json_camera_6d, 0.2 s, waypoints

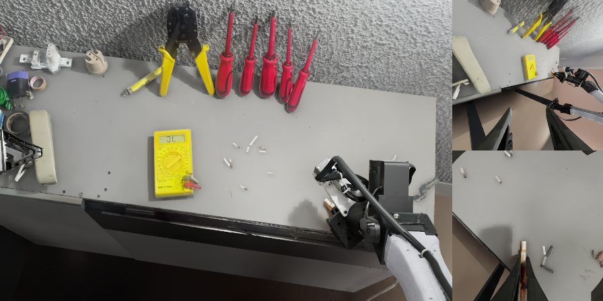R 202 109 1015, -24 -3 97, 78 -60 17, 7. L -312 7 875, 70 -1 71, 70 -16 -70, 50. Camera 1023, 0 -33 -94
{"right": {"position": [0.202, 0.109, 1.015], "rotation": [-0.577, -0.800, -0.165, 0.782, -0.599, 0.173], "gripper": 0.007}, "left": {"position": [-0.312, 0.007, 0.875], "rotation": [-0.122, -0.987, 0.107, 0.699, -0.162, -0.697], "gripper": 0.050}}

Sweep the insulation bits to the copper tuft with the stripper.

{"right": {"position": [0.225, 0.092, 1.029], "rotation": [-0.567, -0.811, -0.144, 0.786, -0.585, 0.200], "gripper": 0.000}, "left": {"position": [-0.312, 0.007, 0.875], "rotation": [-0.119, -0.987, 0.112, 0.700, -0.163, -0.695], "gripper": 0.050}}
